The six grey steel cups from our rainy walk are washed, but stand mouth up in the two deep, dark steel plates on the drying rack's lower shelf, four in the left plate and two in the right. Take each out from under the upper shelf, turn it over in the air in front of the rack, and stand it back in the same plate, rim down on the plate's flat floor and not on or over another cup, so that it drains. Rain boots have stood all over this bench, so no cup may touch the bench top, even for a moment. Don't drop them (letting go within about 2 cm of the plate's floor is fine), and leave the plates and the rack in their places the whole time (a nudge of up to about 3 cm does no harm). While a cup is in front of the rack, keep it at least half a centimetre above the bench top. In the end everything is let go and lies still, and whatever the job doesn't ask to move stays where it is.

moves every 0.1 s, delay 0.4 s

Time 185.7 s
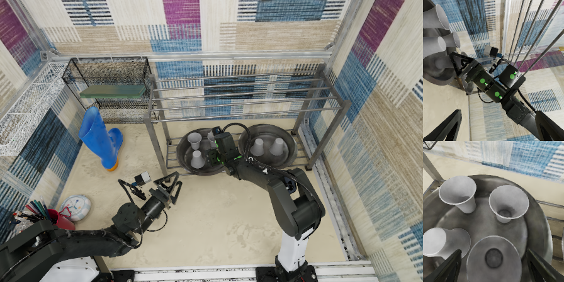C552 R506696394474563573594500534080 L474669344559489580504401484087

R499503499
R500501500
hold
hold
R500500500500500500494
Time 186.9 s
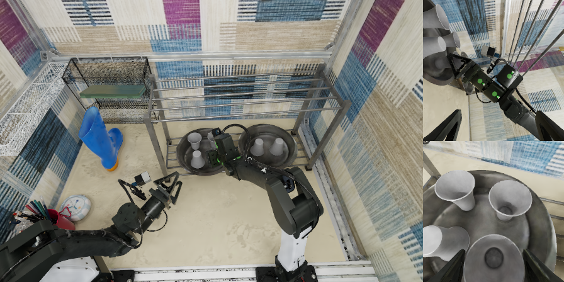C552 R506698393474564572594500534068 L474669344559489580504401484087

R500500500500500500494
R500500500500500500494
R500500500500500500504
hold
hold
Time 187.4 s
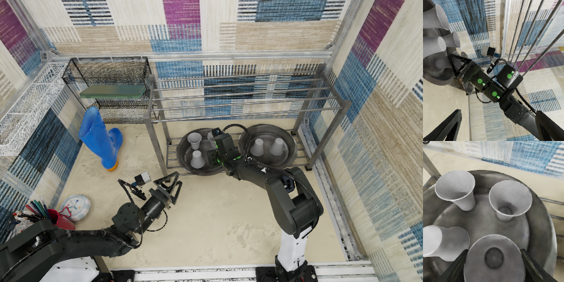C552 R506698393474564572594500534062 L474669344559489580504401484087

R500485499501500501500 L507498500500499500494
R500469499503500502500 L514496500499498499494
R501456499505500503500 L520496501499498499488
R501447498505500503500 L526499503497496499488
R500439499506500504500 L530502504496494500488
R500442494507502509500 L521503503497495500488
R500451485506504513500 L509506504497495501491
R500460476505505519500 L499511504497496502500
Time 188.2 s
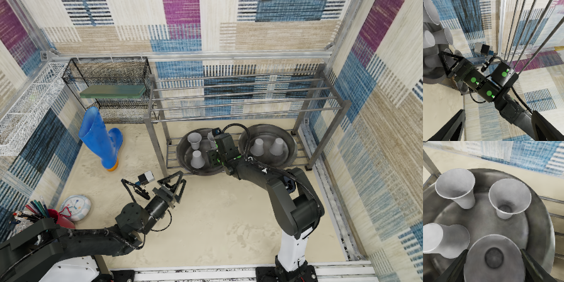C552 R506698393474566571594500534062 L478665343559486579501402482077

R499467472504506524500 L498511504497497502500
R496468472504506528500 L500510503498499503500
R492464473505505531500 L501510502498500503500
R490461475506504533500 L502510501498500503500
R490459476506504533500 L501508501
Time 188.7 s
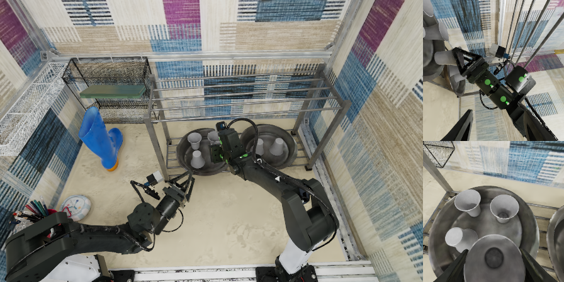C552 R508684390471560574595506532062 L485663343555486582499401484059

R490459478505503534500 L501506501
R490460479505503534500 L500502500
R490461480504502534500
R490462480503501534500
R490462481503500534500
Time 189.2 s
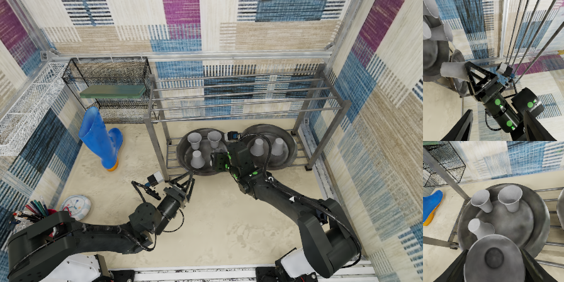C552 R509681377460550577590537523062 L485665344555489583501401485059

R491462482503499534500
R491462482502498533500
R491461482501497533500
R492461482501496533500
R492461481501496533500
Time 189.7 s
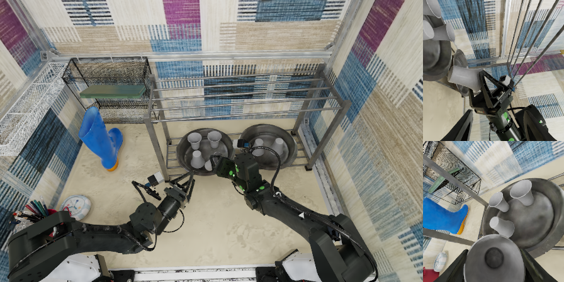C552 R507677369449536578573566518062 L486666344555490583503401486059

R493463481500495533500
R493463482499494532500
R494459481500493532500
R496457481502493531500
R497460484504495523500
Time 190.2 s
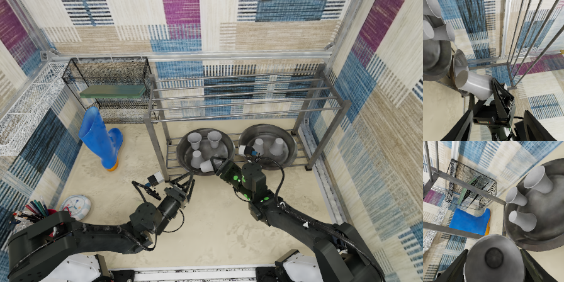C552 R506673364439521576547587513062 L486666344555490583503401486059

R497471489502496517500
R496480493501496513500
R495489494500496511500
R495494495499497508500
R496496497499497507500
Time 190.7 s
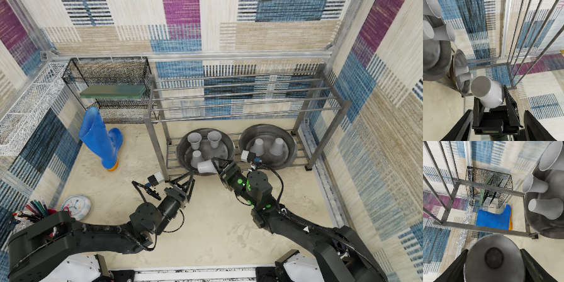C552 R505669359432507573520597509062 L486666344555490583503401486059

R496494496499498507500
R496490494500497510500
R497487492499496512500
R497484492501496511500
R497483493502497508500
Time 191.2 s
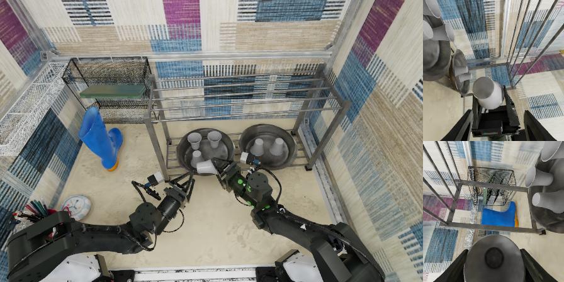C552 R504669358430504571510599504062 L485666344555489583502401486059

R498484495504498506500
R498486496504499504500
R499487496504499504500
R499488496503499503500
R499490497503499502500
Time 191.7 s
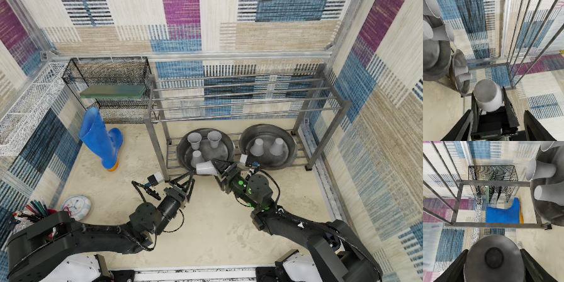C552 R503669357428502569503600500062 L485666344555489583502401486059

R498491497503499502500
R499492497
R500494498
R501496499
hold
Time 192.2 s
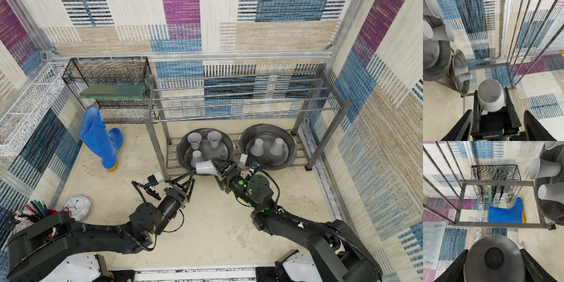C552 R503668357428499569501600502062 L485666344555489583502401486059

hold
R500502501
R500502501
R500502501
R500502501
